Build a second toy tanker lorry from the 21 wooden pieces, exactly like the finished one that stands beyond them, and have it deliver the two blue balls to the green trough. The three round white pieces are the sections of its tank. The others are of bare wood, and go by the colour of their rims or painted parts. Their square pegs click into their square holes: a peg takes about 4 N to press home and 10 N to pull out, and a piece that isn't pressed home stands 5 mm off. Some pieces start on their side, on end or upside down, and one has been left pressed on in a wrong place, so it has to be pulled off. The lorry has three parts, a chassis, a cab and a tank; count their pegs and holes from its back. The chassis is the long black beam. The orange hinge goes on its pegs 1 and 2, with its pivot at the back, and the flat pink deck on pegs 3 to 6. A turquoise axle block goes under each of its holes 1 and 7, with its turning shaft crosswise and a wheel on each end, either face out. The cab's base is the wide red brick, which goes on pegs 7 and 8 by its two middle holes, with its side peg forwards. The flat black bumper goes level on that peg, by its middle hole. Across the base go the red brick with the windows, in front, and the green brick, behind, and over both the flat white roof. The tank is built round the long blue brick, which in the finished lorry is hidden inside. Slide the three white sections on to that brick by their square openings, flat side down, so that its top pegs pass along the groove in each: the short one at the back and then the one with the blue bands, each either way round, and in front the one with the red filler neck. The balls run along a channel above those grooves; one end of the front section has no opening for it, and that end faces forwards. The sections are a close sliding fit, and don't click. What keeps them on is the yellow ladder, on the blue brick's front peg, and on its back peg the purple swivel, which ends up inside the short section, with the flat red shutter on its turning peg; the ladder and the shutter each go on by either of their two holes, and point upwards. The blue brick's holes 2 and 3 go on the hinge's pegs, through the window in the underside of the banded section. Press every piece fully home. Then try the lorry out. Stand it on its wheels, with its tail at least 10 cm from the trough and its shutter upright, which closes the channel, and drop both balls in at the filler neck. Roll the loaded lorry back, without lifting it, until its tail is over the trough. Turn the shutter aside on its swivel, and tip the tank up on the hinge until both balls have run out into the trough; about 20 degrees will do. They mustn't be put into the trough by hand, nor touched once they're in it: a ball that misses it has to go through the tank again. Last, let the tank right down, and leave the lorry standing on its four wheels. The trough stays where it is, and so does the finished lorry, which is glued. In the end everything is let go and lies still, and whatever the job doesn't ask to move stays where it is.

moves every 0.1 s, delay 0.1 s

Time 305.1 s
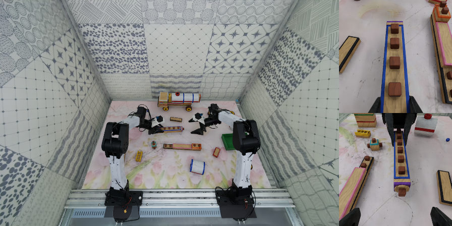C550 R541691376410543498496497600087 L493708380582556506507500400031

R525479444495506492500
R522491450494506492500
R519497456493506493500
R515503467493505494500
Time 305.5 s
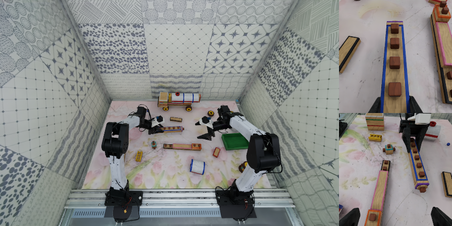C550 R546682361412547502500495600087 L493708380582556506507500400031

R514503466493505494500
R514505462493506494500
R515505455493507494500
R513504464494506495500
